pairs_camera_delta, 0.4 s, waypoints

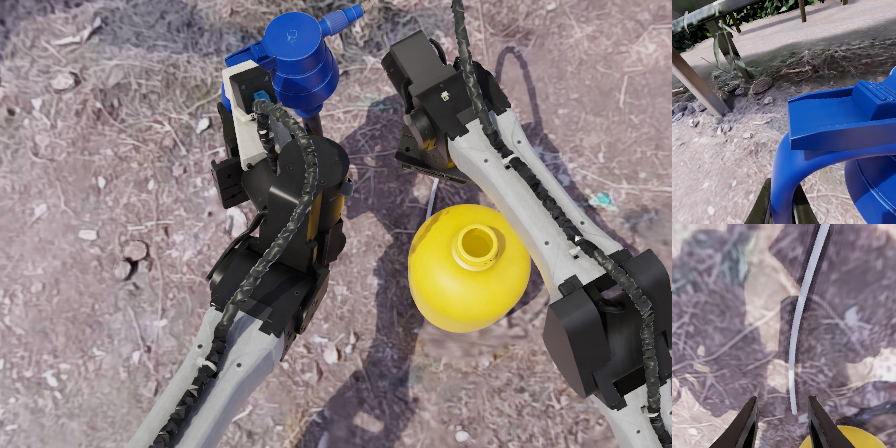R 130 -80 895, 6 14 99, 95 28 -9, 37. L -106 -115 701, -47 -73 49, 88 -39 27, 14. Camera 929, -11 -20 -97

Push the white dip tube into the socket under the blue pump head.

R: position x=+4 y=+5 z=+6 rotation rx=-2.0 ry=-0.6 rz=-0.2 grip=-1 | L: position x=-7 y=-6 z=-33 rotation rx=+6.8 ry=+1.4 rz=-2.4 grip=-14
